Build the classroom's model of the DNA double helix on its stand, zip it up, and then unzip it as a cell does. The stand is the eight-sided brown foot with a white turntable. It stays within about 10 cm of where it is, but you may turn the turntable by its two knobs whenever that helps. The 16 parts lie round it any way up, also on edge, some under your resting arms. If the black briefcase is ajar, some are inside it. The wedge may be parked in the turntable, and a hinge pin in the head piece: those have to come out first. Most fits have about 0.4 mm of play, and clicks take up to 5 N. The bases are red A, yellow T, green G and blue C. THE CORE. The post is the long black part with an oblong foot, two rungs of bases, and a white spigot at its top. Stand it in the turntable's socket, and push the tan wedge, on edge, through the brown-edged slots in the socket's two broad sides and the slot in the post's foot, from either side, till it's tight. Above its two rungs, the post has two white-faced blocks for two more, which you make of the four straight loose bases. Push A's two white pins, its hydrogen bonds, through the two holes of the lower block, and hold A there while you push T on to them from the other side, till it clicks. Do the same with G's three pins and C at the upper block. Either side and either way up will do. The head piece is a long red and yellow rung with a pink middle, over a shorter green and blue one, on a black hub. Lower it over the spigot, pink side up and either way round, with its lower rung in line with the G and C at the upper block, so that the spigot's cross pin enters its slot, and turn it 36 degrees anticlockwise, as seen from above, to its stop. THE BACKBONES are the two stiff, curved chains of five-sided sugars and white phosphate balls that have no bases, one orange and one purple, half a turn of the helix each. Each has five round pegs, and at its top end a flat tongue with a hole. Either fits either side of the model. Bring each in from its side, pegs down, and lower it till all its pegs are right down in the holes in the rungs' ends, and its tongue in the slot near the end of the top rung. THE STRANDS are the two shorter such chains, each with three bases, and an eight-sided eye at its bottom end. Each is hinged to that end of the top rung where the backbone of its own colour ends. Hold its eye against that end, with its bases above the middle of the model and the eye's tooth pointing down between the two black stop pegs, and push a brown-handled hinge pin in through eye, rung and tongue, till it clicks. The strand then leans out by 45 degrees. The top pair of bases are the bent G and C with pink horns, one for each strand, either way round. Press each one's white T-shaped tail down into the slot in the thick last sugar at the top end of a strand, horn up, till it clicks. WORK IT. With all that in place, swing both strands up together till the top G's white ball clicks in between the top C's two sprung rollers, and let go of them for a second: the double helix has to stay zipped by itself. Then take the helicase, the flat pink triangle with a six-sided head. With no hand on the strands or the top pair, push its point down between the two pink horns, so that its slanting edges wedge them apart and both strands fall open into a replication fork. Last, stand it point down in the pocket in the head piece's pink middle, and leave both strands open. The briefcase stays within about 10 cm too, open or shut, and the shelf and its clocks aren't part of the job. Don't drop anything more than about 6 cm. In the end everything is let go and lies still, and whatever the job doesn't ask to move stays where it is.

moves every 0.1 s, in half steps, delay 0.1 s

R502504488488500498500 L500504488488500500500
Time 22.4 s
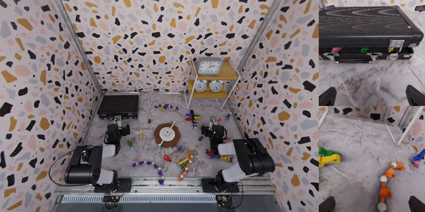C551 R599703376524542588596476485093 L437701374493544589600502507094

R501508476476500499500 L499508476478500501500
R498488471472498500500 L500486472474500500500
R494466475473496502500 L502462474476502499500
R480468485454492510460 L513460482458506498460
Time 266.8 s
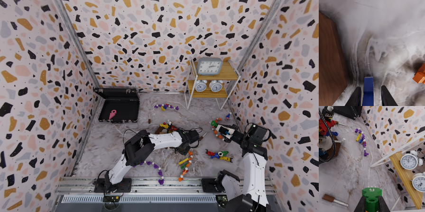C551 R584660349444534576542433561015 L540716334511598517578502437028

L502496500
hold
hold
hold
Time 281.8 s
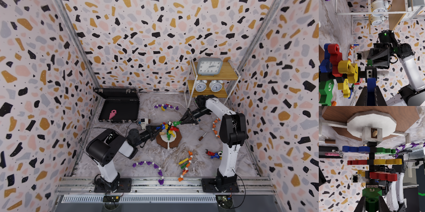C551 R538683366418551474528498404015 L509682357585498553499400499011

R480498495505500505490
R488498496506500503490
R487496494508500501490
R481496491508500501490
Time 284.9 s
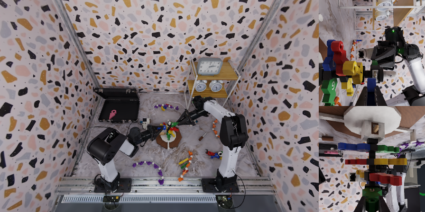C551 R533683365417550476527499404015 L511684357588502548501400501011

L501490504
L497492504
L498494502
L497494504
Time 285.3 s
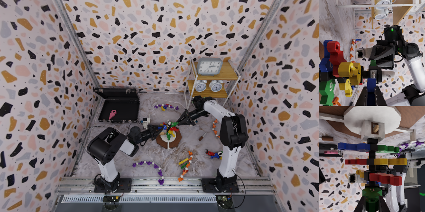C551 R533683365417550476527499404015 L511683358588501547501400500011

L497494504
L498496502
hold
hold
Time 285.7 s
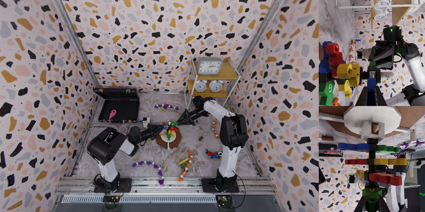C551 R533683365417550476527499404015 L511683358588500547501400499011

hold
hold
hold
hold
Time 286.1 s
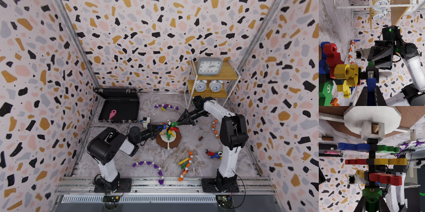C551 R533683365417550476527499404015 L511682358588500547500400499011

L502504502
L501506504
L503506505
L504500503
L504496503
L506494503
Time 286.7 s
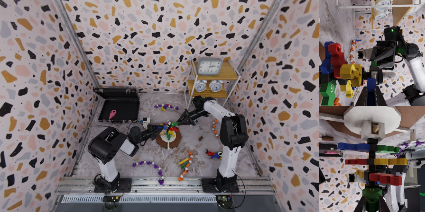C551 R533683365417550476527499404015 L511683358588501547501400499011

L506494503
L506496503
L506498503
L506498501500502500490
L508500501
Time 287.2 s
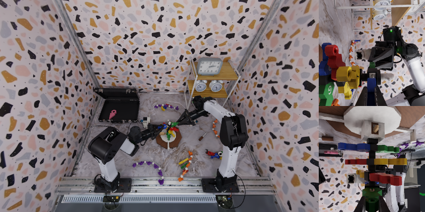C551 R533683365417550476527499404015 L511683359588500547501400499011

L508502501
L508504503
L508504503
L506504503
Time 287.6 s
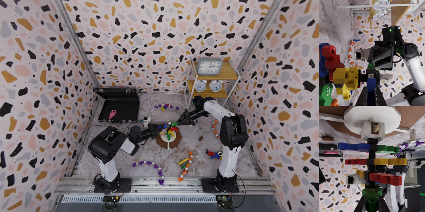C551 R533683365417550476527500404015 L512682359589499546500400498011

L504504503
L504504503
L504504503
L502504502
L500504502
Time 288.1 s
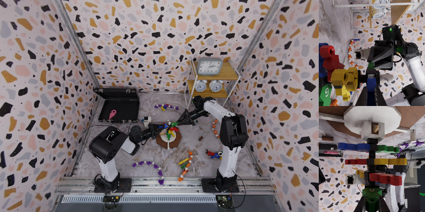C551 R533683365417550476527500404015 L512682359589499546500400498011

L500504502
L500504502
L498504502
L498504502
L498504502
L498504502
L498504502
R495496495499498504490 L504502499
R489494492 L510500497
R485490490497496506490 L512498498
R480488487497496508490 L515498496500502502490
R478488487497496510490 L517496494
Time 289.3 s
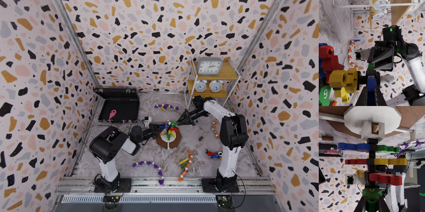C551 R533683365417550476528500404015 L513682359588500547500400498011

R478488487497496510490 L517496492500506500490
R480488487497496510490 L514496490500506500490
R480488487495496509490 L514496490500506500490
R480488487495496509490 L514494490500506500490
R480488487497496510490 L514494490500506500490
R480488487497496510490 L514496490500506500490
R480488487495496509490 L514496490502506500490
R480488487495496509490 L514494490500506500490
R480488487497496510490 L514494490500506500490
R480488487497496510490 L514494490502506500490
R480488487495496509490 L514496490500506500490
R480488487495496509490 L514494490500506500490
R480488487495496509490 L514494490500506500490
R480488487497496510490 L514494490500506500490
R480488487497496510490 L514496490502506500490
R485492490497498506490 L507498495500504500490
R491496495500498502490 L500500500500500500490
R496498497
R500500500500500500490
L500500500500500500516
L500500500500500500516
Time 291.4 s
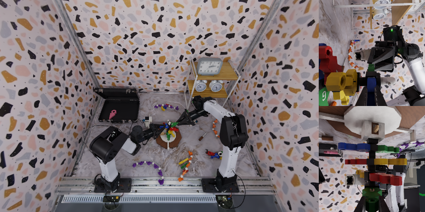C551 R533683365417550476528500404015 L514682359588500547501400499012

L500500498500500500513
L503496496
L503494494
L503494494
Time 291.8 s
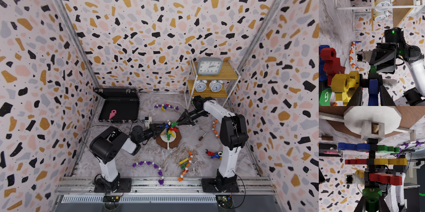C551 R533683364417550476528500404015 L514683360587501549501400500025

R500500500500500500516 L490494488
R500500500500500500516 L476494482500500500500
R512494504502504500514 L467496477500498500500
R538490518504512499500 L463490474500496500500
R546484521506514499500 L461494478500494502500
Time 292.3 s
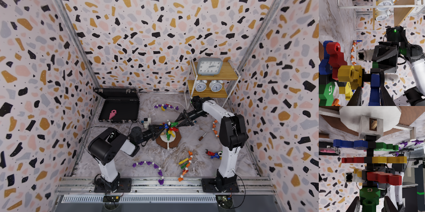C551 R531682363417550474530500405030 L512684358587502549502400501025

R551482524506516499500 L459500478499494504500
R559484527512516498500 L467504479501496506500
R566492532519514497500 L477508480501498510500
R573494529543504496500 L486504482503502510500
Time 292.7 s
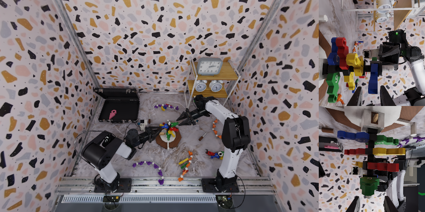C551 R534678363415548479527504404030 L507684355586504551504400501025

R575494527566492493500 L489500480505502511500
R582490522586484490500 L489500478505502511500
R590486523601478486500 L489502476502502512500
R596488522604478481500 L489504476502502512500
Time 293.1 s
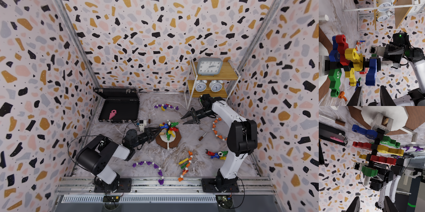C551 R541673363414550488531530410030 L506683353586506551508400499025

R596490520604478477500 L491506478502502514500
R594494518603476472500 L493514477502504516500
R595496516602476468500 L496516475503504521500
R595498516602474464500 L497522475505506523500
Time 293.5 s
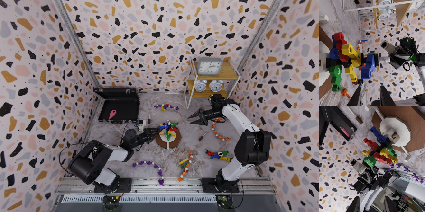C551 R552667361417556504544569443030 L505681350586510550514401496025

R595500514601476460500 L500526474504506525500
R593500513599474456500 L498528471509506534500
R593500513598474454500 L499524467515506538500
R593500513597474447500 L538508487526512544500
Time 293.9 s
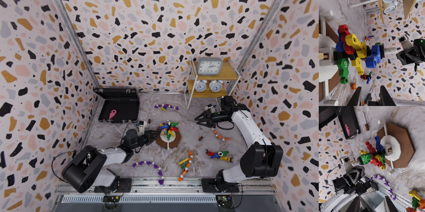C551 R559664358422560517556580479030 L505684347586518548525404491025

R594502509593476445500 L575500511532518547500
R592502507589476440500 L584498522527518538506
R592500507588476436500 L564504517520512529506
R574506517564484449500 L525516506509504520500
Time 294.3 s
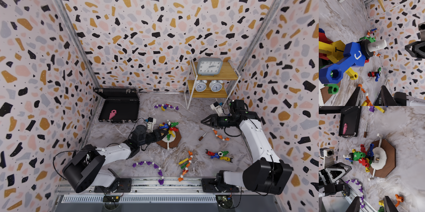C551 R568662354429563533570568522030 L517681347587526542539412474030

R559510525542494464500 L508514501504502513500
R548514531522502475500 L498508502503500507500
R546516531513508482500
R546514531510510483500 L499498504
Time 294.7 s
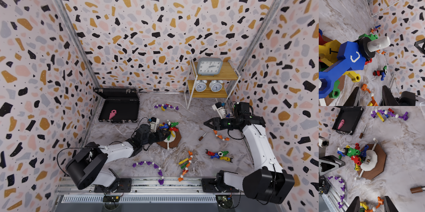C551 R570661353433563539574553541030 L519683347586531541544415471031

R544514531508512485500 L499498504
R537512526506510489500 L499498504
R522510517501506492500 L500498502
R511506510
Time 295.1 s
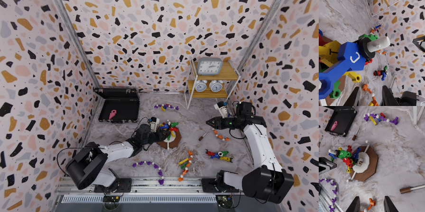C551 R575662356438565544579547541030 L519683347586531541545416471031

R503502505
hold
hold
hold
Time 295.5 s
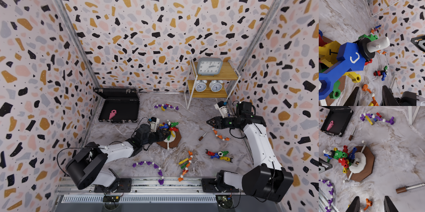C551 R576663357440567544580545540030 L519683347586531541545416470031

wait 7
R514494490520492485500 L516500502503502505500
R529490480539484467500 L532500505506506511500
R539490469551480457500 L544504504510508516500
R539494465551480453500 L545510498512510518500
R530502472540482459500 L541516496510510518500
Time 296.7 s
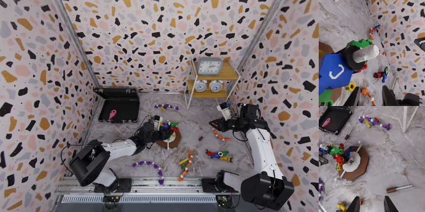C551 R580661353445565552582529550030 L525681349586532540547418466031

R525508479529486466500 L539518496510510518500
R520512487522490473500 L531514494508508515500
R518512488518492476500 L525510494506508511500
R513510492513494482500 L519512493506506511500
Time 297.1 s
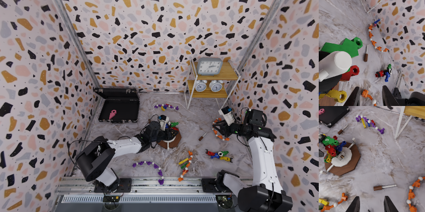C551 R583660350452564560581507558030 L532682348585536537550424459031

R509508495508496487500 L519514495505506511500
R506510499505498493500 L519514495505506511500
R506512499503500494500 L517514494505506511500
R506510499 L517516494506506511500
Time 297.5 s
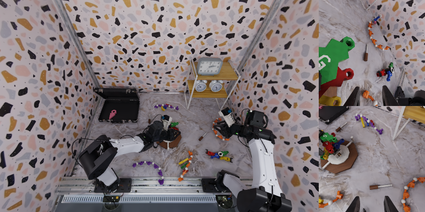C551 R584660349453564561580503559030 L534683348585538536552427456031

R504510499 L517518494506506513500
R504506499 L523520491508508515500
R502504500 L530522490511508520500
L532528488515510524500
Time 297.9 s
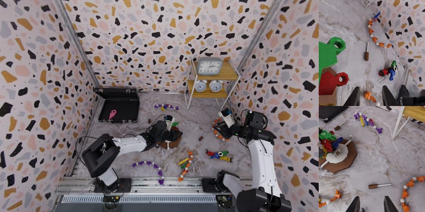C551 R584661349454564561581502559030 L538684348584541535554431451031

L530534488516512529500
L550550479524522542500
L571562468534530555500
L597570445543542563500
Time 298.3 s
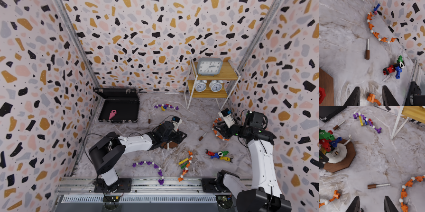C551 R585661349455564561581501559030 L546687346581549533558445440031

L601578430547550567500
L599576417548552561500
L598572411546550557500
L581562415538544544500
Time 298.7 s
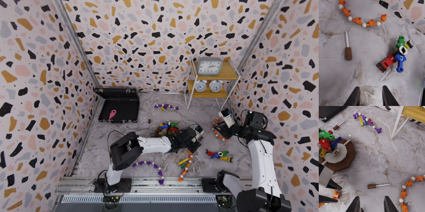C551 R585661349455565561581501559030 L567694334574562525549476416031

L568554423531536535500
L543548444523526525500
L530542460517518521500
L509534481510510516500
